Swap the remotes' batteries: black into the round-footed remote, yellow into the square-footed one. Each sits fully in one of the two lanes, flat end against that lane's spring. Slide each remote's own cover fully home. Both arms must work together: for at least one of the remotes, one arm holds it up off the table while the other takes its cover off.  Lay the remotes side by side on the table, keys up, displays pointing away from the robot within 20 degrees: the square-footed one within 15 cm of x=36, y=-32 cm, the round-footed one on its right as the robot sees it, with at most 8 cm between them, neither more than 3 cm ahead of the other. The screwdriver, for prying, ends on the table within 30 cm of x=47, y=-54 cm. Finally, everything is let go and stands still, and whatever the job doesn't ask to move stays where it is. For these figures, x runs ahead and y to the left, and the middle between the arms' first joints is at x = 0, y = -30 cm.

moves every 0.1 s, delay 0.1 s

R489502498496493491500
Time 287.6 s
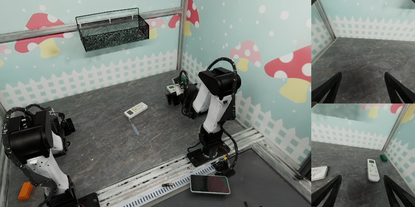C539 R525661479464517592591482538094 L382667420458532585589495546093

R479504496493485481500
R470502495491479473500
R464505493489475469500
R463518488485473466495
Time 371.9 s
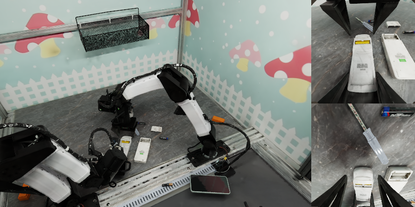C539 R464684416502600499599498486068 L459688386513557581599500484052

R502513499
R501512499
R501511499
R501509499
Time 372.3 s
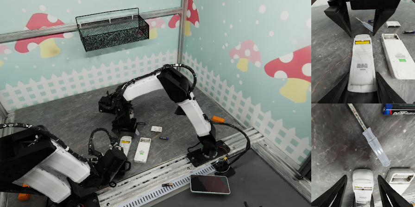C539 R464686416502600499599498486068 L459688386513557581599500484052

R502509499
R503509499
R503509499
R502507499
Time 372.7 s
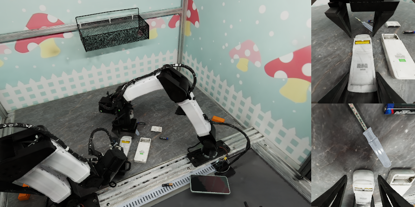C539 R464686416501600500599499486068 L459688386513557581599500484052

R500505499
R500504499
R501504499
R502504499
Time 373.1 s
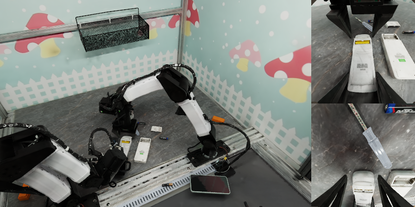C539 R464687416501600500599499486068 L459688386513557581599500484052

R501503499
R501502499
R501502499
R501502500
R501502500
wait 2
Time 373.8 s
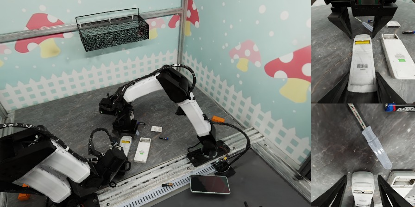C539 R464688415502600499599498486068 L459688386513557581599500484052

hold
hold
R500500500500499500495
R500500500500499500495
R500500500500499500490
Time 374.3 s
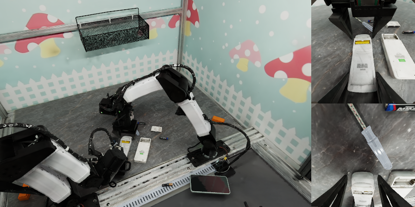C539 R464688415502600499599498486065 L459688386513557581599500484052

R500500500500499500490
R500500500500499500490
R500500500500500500490
R500500500500500500490
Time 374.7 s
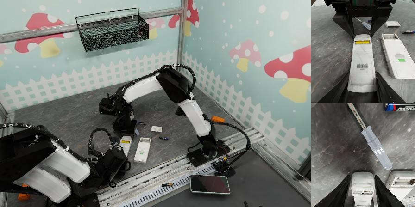C539 R464688415502600499599498486051 L459688386513557581599500484052

R500500500500500500490
R500500500500500500490
R500500500500500500490
R500500500500500500495
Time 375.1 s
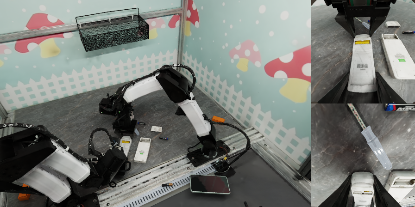C539 R464688415502600499599498486045 L459688386513557581599500484052

R500500500500500500495
R500500500500500500495
R500500500500500500505
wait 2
R500496502
R500493503
R500490505
R499487506
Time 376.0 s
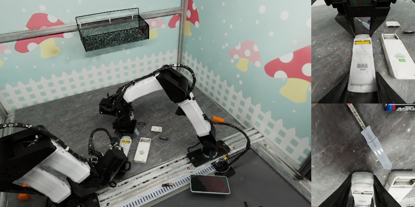C539 R464688415502600499599498486045 L459688386513557581599500484052

R496485510503500500500
R494485512505500500500
R490488519509500499500
R489491524512501498500
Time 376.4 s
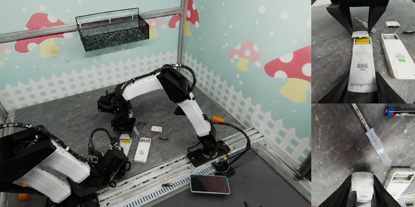C539 R463685416501600500599499486045 L460688386513557581599500484052

R490498527514501497500
R492503528514502497500
R495505526513502497500
R494504525512502498500
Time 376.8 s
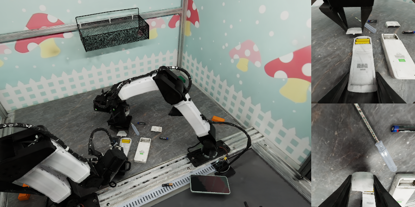C539 R459685422503599510599498486045 L460688386513557581599500484052

R495501521510502499500
R494498519509502500500
R496496516507502501500
R496495513506502501500
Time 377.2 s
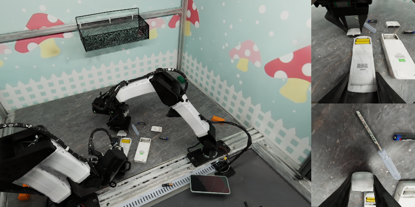C539 R458687425506599516599496486045 L460688386513557581599500484052

R497494512505502501500
R497494511504502502500
R497495510504502501500
R498495510504502501500
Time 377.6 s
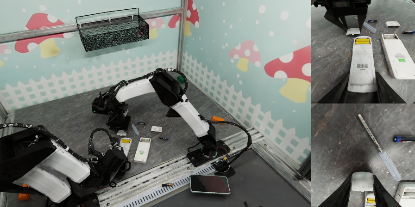C539 R457687425506598517599496486045 L460688386513557581599500484052

R498495509503502501500
R500497507
R501499504
R500499502
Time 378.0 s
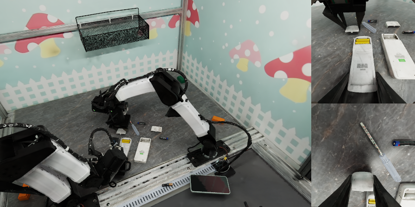C539 R457686428505598520599498485045 L460688386513557581599500484052

R500500500
hold
hold
hold
